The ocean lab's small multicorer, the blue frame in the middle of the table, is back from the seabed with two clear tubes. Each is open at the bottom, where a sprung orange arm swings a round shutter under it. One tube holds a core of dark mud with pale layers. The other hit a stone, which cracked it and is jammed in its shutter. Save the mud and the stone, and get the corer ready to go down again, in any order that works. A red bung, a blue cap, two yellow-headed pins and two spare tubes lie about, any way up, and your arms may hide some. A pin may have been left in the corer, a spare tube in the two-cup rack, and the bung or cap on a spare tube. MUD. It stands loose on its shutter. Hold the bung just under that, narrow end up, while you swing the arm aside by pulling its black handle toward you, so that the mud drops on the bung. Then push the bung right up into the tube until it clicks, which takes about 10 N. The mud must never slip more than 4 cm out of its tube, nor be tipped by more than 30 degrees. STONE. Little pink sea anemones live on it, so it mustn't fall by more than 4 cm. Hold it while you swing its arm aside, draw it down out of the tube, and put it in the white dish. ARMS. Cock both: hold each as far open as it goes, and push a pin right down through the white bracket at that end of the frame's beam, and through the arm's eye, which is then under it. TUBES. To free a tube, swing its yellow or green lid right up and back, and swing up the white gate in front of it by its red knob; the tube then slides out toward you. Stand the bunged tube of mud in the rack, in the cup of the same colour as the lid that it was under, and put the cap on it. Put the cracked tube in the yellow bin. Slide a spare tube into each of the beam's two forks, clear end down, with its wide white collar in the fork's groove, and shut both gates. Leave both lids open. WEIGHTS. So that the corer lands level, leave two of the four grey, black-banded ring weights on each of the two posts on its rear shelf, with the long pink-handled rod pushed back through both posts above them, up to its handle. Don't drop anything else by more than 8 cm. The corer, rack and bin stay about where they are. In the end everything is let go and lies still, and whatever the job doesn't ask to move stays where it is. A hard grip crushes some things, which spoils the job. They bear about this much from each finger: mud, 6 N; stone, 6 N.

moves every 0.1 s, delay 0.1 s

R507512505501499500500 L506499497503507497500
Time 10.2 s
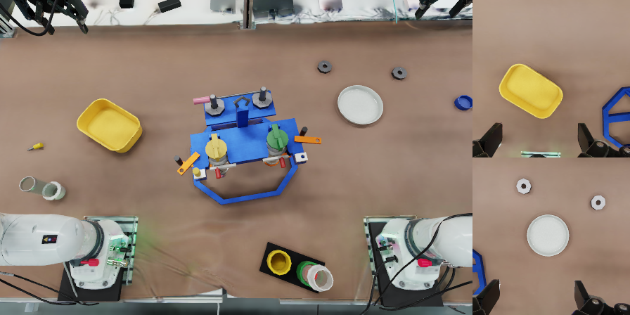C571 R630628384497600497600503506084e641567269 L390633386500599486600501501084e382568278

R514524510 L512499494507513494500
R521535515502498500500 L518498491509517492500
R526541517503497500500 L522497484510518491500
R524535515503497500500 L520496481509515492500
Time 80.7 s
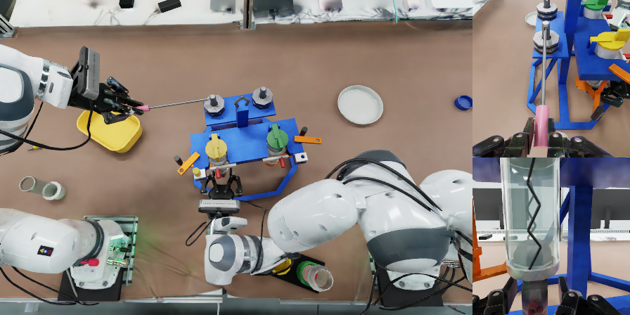C571 R489703313502506600600501497050e568614264 L435653339567574510514500401016e370573219

R499498499 L497502499
R499498499 L497502499
R499498499 L497502500
R498498499 L498501500
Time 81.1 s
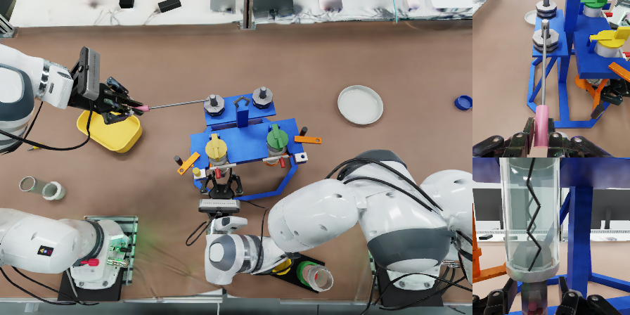C571 R489703313502506600600500498050e568614264 L434654339566574510514501401016e370573219

R498498499
R498498499
R498498499
R498498499
R499498499
hold
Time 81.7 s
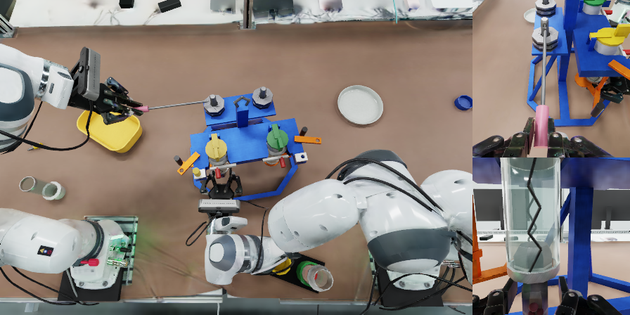C571 R488703313502506600600500498050e569614263 L434654339566575510513501401016e370573219

hold
hold
hold
R500501500500501499481 L500499499500499498490
R500501500500501499481 L500499499501499496490
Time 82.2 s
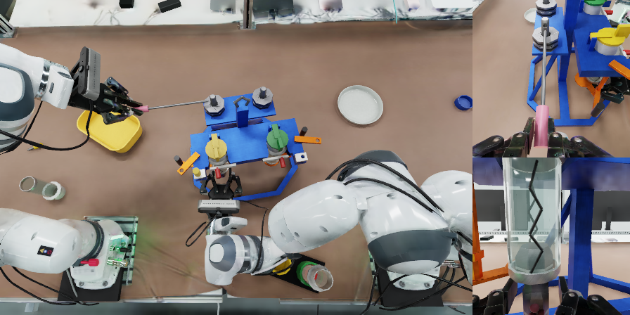C571 R488702313502506600600500498049e569614263 L434654339565575510514501401016e370573220

R500501500500501500481 L500499499501500496490
L501500498501500496490
L503500497501500497490
L504500497501501497490
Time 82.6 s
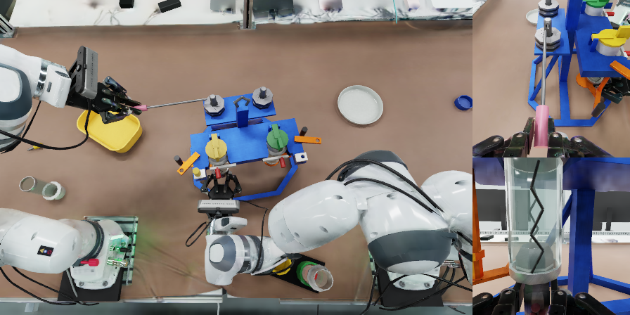C571 R488702313502505600600500498030e568614263 L433654340566574510515500401016e370573220

L504501497501501497490
L504501497501501497490
L504501497502501497490
L504501497502501497490
L504500497502501497490
L504501497502501497490
L504501497502501497490
R501501499 L504501497502501497490
R501502499 L504501497502501497490
R501502499 L504501497502501497490
R501502499 L504500497501501497490
R502502499 L504500498
R502502499 L504499498
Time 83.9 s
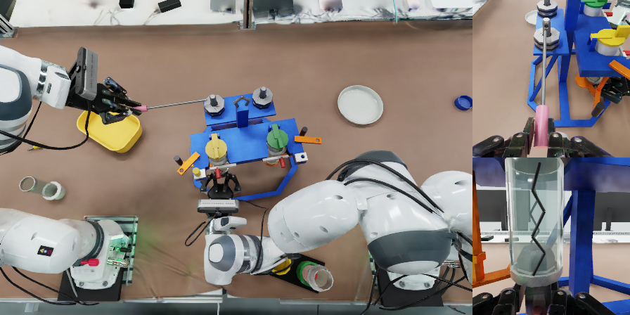C571 R488702313502505600600500498030e568614263 L433654340567574510514500401016e370573220

R502503499 L504498498
R502503499 L504498498
R502503499 L504498498
R502503500 L504498499
R502503500 L504498499
R502502500 L503499499
